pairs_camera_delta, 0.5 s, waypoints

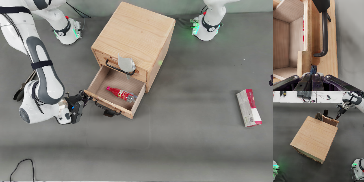R -268 42 943, 51 -16 84, -31 88 36, 0. Camera 1043, -3 -34 -94

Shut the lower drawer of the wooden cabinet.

position x=+33 y=-65 z=+24 rotation rx=+0.0 ry=+0.2 rz=+0.1 grip=-1
